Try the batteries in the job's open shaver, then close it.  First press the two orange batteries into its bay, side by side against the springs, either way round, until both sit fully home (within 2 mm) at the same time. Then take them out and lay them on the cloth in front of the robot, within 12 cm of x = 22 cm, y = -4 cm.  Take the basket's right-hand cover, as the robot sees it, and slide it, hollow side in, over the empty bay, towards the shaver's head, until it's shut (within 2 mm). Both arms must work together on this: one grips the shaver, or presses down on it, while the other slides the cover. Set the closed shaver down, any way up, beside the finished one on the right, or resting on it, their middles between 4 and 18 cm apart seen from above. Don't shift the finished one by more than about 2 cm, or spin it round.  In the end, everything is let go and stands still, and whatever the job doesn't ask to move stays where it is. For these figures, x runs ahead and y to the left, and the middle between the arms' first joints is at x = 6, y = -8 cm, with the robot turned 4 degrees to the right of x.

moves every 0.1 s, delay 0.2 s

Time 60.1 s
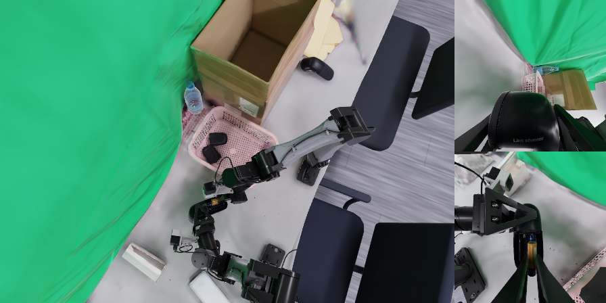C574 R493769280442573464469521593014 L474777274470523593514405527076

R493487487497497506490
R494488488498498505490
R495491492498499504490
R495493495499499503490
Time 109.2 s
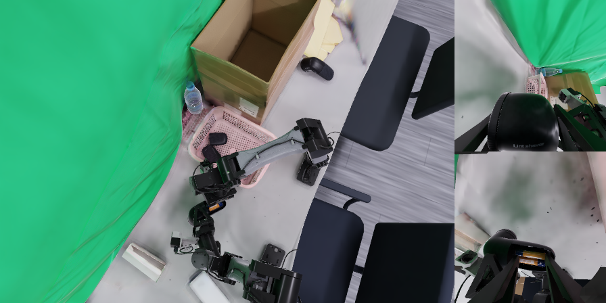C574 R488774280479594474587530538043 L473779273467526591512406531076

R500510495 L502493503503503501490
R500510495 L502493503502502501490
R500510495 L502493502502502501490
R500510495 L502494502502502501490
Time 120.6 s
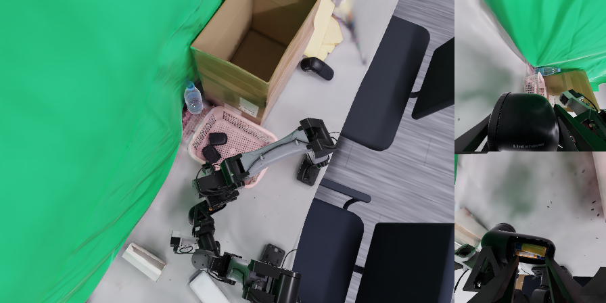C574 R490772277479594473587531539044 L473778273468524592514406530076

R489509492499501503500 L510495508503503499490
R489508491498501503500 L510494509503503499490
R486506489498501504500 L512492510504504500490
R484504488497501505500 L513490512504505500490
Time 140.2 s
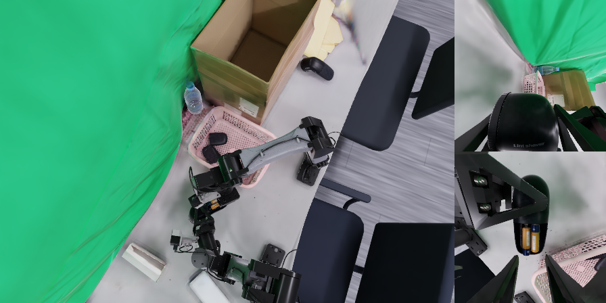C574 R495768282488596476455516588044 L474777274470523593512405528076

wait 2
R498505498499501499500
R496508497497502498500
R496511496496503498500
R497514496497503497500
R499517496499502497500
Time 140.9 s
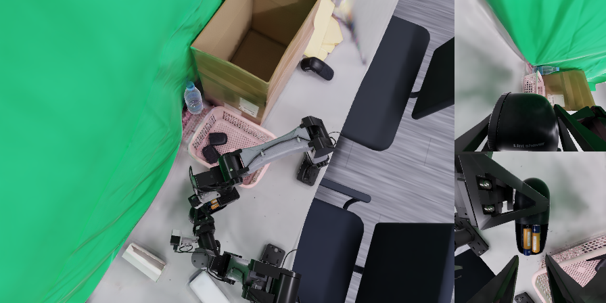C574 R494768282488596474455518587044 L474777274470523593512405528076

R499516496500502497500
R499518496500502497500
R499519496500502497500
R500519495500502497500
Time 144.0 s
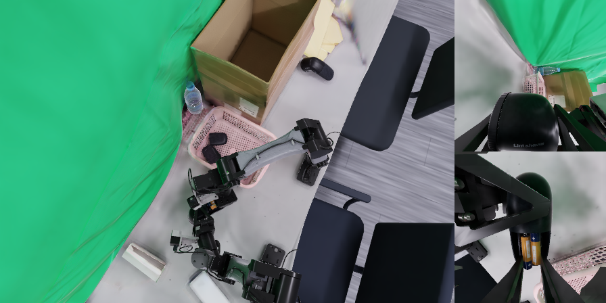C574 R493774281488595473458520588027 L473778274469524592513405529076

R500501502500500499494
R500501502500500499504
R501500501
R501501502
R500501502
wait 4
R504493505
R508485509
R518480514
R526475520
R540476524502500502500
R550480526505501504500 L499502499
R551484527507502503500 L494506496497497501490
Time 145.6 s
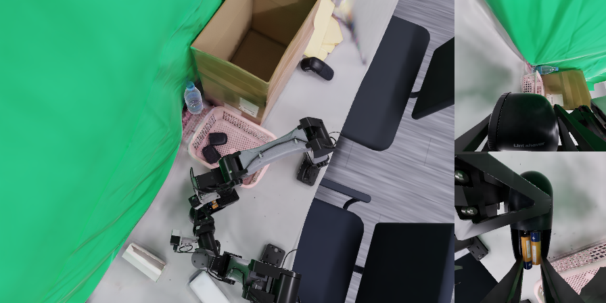C574 R495772281487595472457520588027 L475776275472522594513404526076

R549495520510503504500 L490508494496494502490
R541504508512504508500 L492508495496495500490
R530505504510505509500 L496508497497497499490
R515505497506506512500 L499507498497499499490
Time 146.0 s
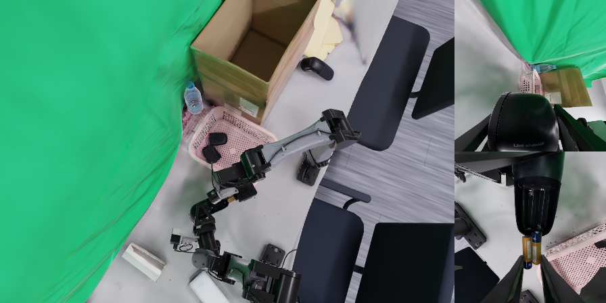C574 R511772285486596476455515588027 L474775275472520594514404525076

R500503492501508516500 L501506499
R495502491499507515500 L502506500
R496504486498506514500 L502504500
R492505483497507515500 L502502501
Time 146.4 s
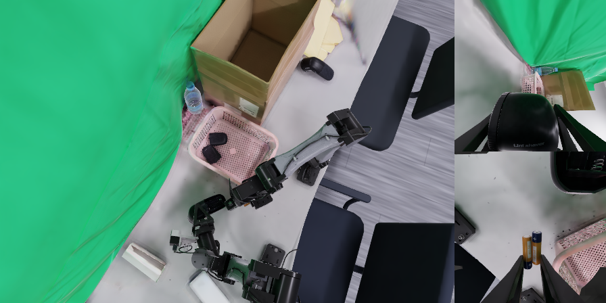C574 R523782283487598486454507589027 L473776274470522593513405527076

R494509480497506515500 L502501501
R491503485497506513500
R486501488497507512500
R484502489497507512500
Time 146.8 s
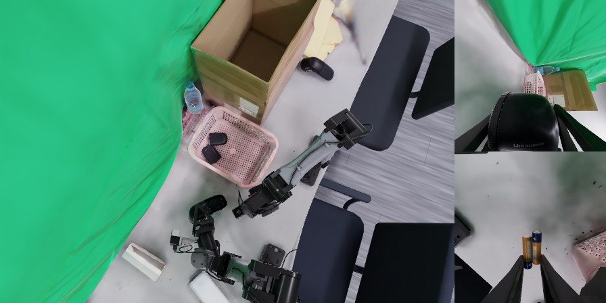C574 R528790278483598486454505589027 L474778274470524592513405528076

R488505490498506510500
R490503492498505509500
R486499494497505509500
R484497495497505509500
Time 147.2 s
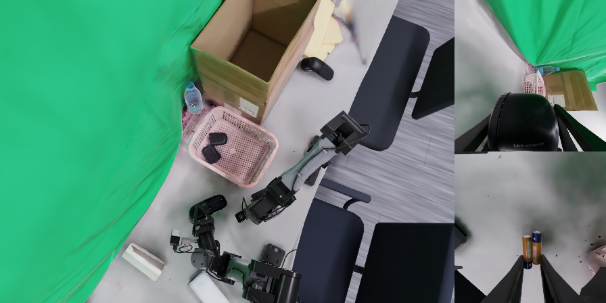C574 R529796274480597486455503589027 L474777274470524592513405528076

R484496497498505509500
R485494497498504508500
R486494498498504508500
R485494499498504507500
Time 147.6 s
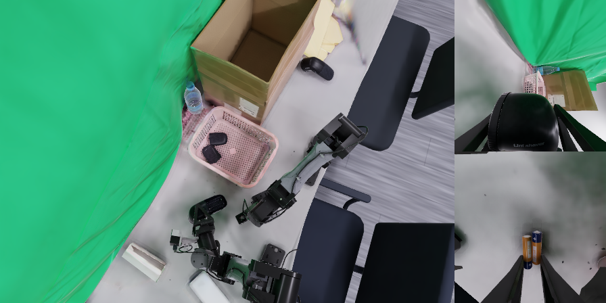C574 R529799273479597486456504590027 L474777274470524592513405528076

R486496500499504507500
R486494500499504507500
R488494501499503506500
R489494502500503506500
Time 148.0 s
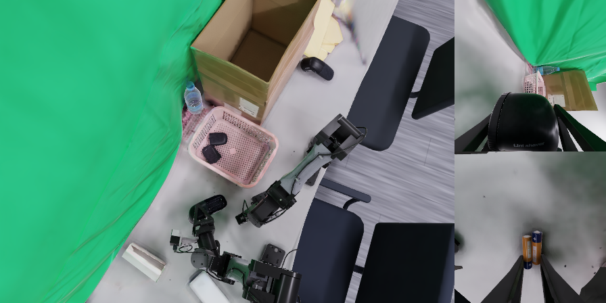C574 R528800272477596485457504590027 L474777274470524592513405528076

R489494502500503505500
R490494502500503505500
R490494502500503505500
R490494502500503505500
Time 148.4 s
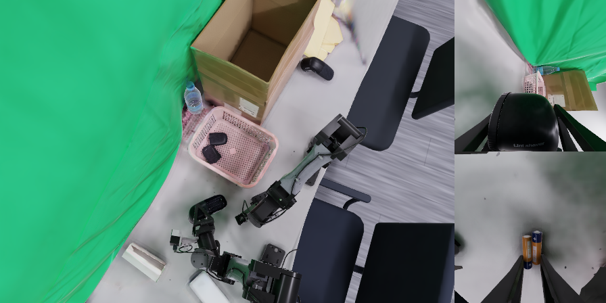C574 R528800272476596485457504590027 L474777274470524592513405528076

R492494502500503504500
R494494501499502503500
R496495500
R497495499
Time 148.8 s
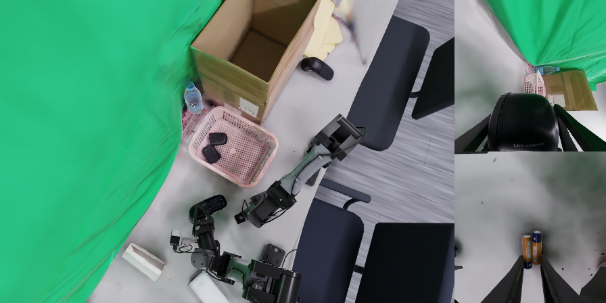C574 R526800273473595486458502591027 L474777274470524592513405528076

R498495499
R498496499
R498496499
R498496499
R499496499
R499497500
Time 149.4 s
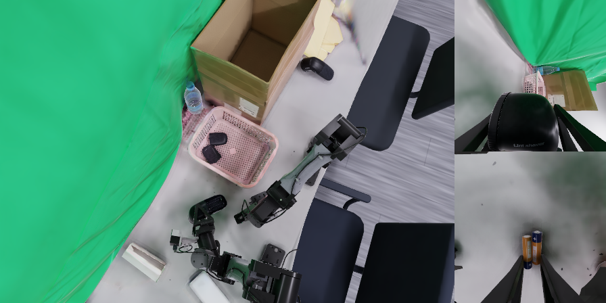C574 R526800273473595486459501591027 L474777274470524592513405528076

hold
hold
hold
hold
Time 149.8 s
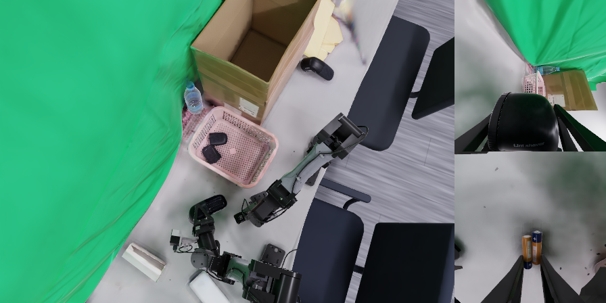C574 R525799273471595485459502591027 L474777274470523593513405528076

hold
R501501499500500499514
R501501499500500499514
R501501499500500499510
hold
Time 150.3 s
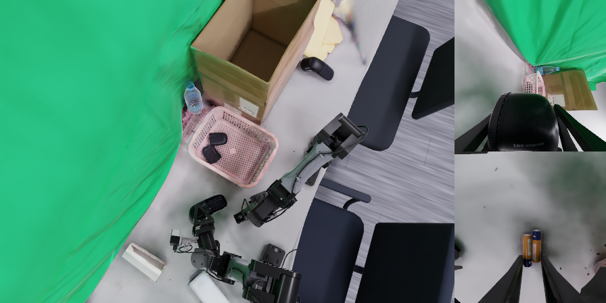C574 R525799273471595485459502591035 L474777274470523593513405528076

hold
hold
hold
hold
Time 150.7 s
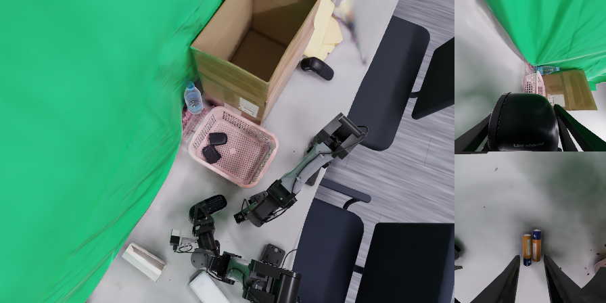C574 R525799273471595485459502591040 L474777274470523593513405528076

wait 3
R501481501
R502461502
R508444512501505499518
R515434522501510498518
R517449538503512496520
R514467549506512493511
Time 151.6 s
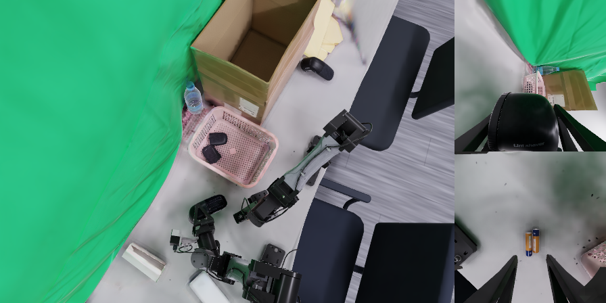C574 R525788272470594484461503592053 L474777274470523593513405528076

R510483549507511492506
R503491547506507494500
R496492543503503497500
R493492538
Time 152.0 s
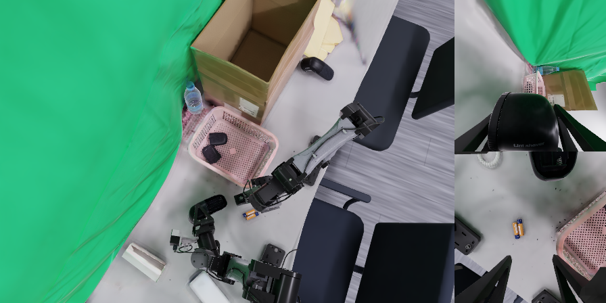C574 R526777284472596490474503597068 L474777274470523593513405528076

R491495536501497499500
R490499535501496499500
R488501538501496499500
R493501525501494499500
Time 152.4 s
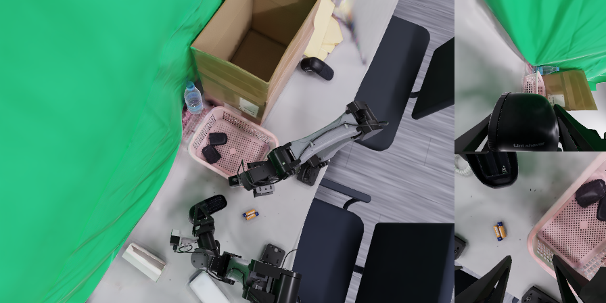C574 R522775298472596494482501598068 L474777274470523593513405528076

R492502524500494499500
R489503526500494499500
R483503535500496499500
R485502524500495500500
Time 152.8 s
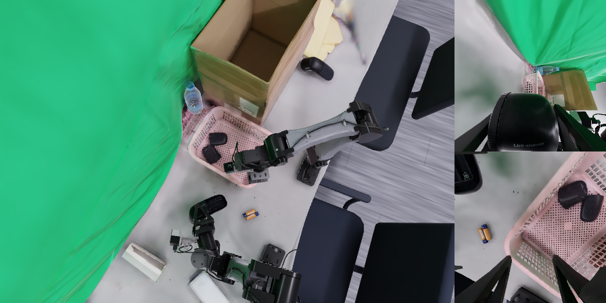C574 R519776308473596495484501599068 L474777274470523593513405528076

R482500522499494502500
R479499525499494503500
R474499534499496503500
R477498524500496503500
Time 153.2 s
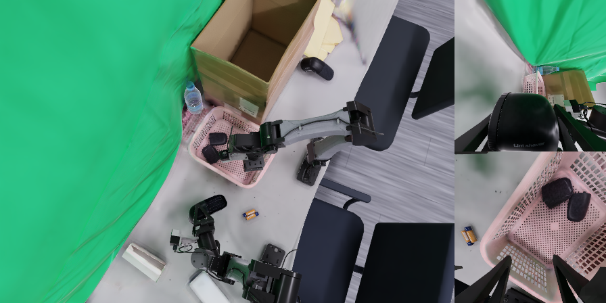C574 R516777319476597495486501599068 L474777274470523593513405528076

R477498523499495503500
R477499526499495503500
R474500535499497503500
R480500525500496503500
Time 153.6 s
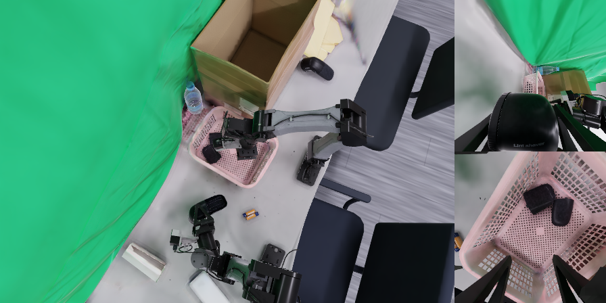C574 R510778329475597496488501599068 L474777274470523593513405528076

R479500524500495503500
R477500527499495503500
R475501534499497503500
R480502526499497502500
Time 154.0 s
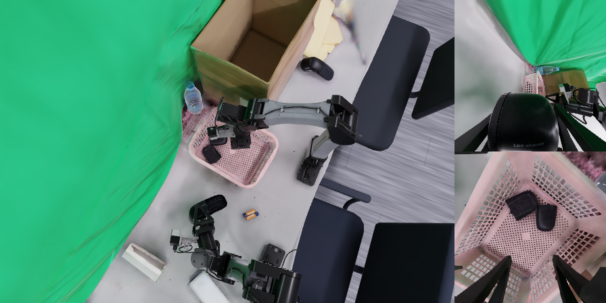C574 R505778339475597496490501599068 L474777274470523593513405528076

R483507516500496502500
R484511510500495502500
R484514510499496502500
R486510508499497503500
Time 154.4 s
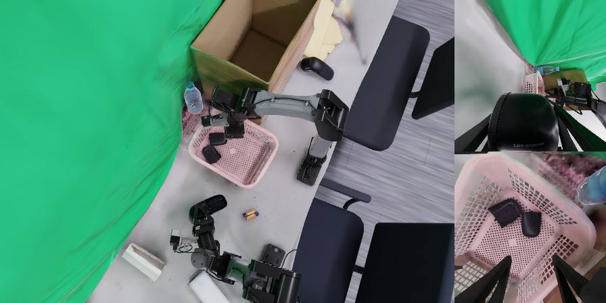C574 R500780347475597496491502600068 L474777274470523593513405528076

R487508505500497503500
R487507502500496504500
R489510500500496503500
R490512499499496502500
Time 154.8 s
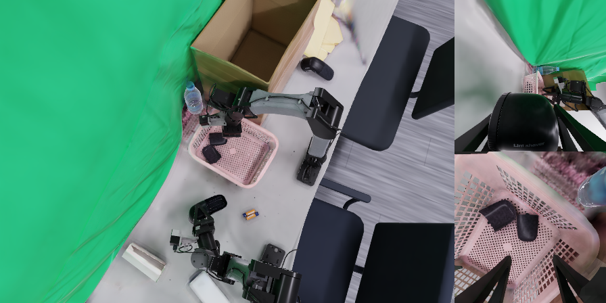C574 R499783349475597496491502600068 L474777274470523593513405528076

R492513498499497501500
R494515497499497501500
R495515497499497501500
R497514496499497500500
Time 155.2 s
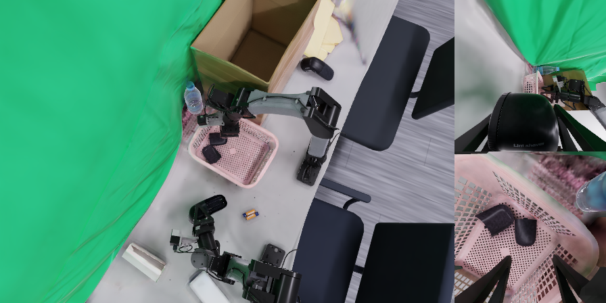C574 R496785350474596497491501600068 L474777274470523593513405528076

R499513495498497499500
R501512495498497499500
R501511495498497499500
R501510495498497499500
